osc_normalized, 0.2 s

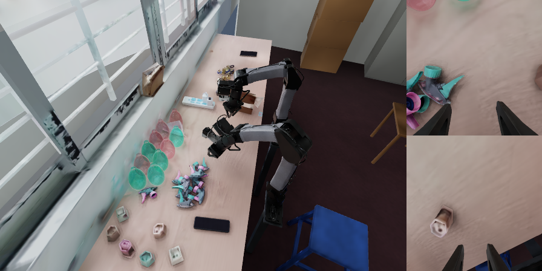R 295 -175 146, 9 -4 -99, -62 -78 -3, 29. L 339 68 92, 49 -17 -85, -35 -94 -2, 57. Camera 195 756 949, 19 -66 -73, -96 -27 0

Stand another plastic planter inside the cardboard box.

[0.048, 0.276, -0.096, -0.018, -0.015, -0.046, 0.39, 0.109, 0.320, 0.039, -0.012, -0.061, 0.228, -0.34]
